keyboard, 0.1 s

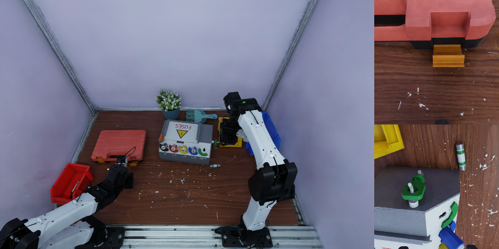R 155 653 459, -14 98 16, -15 13 -98, 46. L -300 825 371, 0 70 71, 100 1 0, 0. Camera 877, -1 77 64, 100 1 0

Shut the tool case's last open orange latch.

-
